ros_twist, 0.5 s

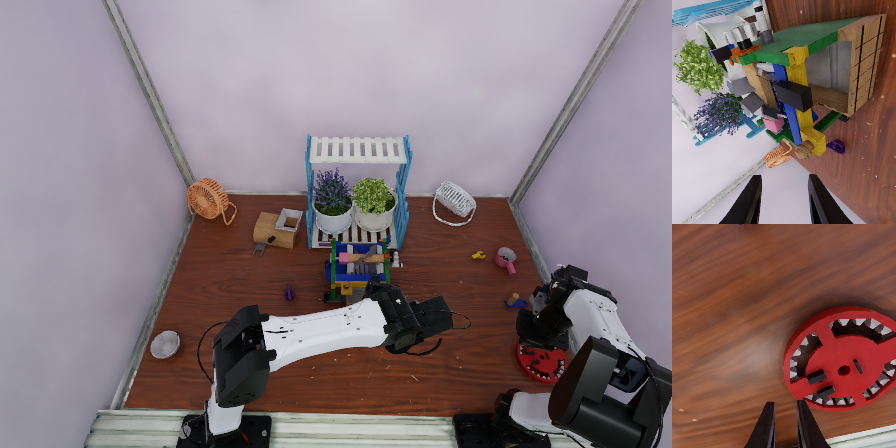R 181 -407 64, 1 0 -100, -38 -93 -1, 17. L 249 -17 197, 79 18 -58, -61 26 -75, 34. Camera -115 58 882, 64 0 -77, 0 -100 0

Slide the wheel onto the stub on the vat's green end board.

right_twist: {linear: {x: 0.006, y: 0.001, z: -0.020}, angular: {x: 0.00, y: 0.00, z: 0.03}}
right_gripper: {position: 0.016}
left_twist: {linear: {x: 0.000, y: 0.000, z: 0.000}, angular: {x: 0.00, y: 0.00, z: 0.00}}
left_gripper: {position: 0.034}
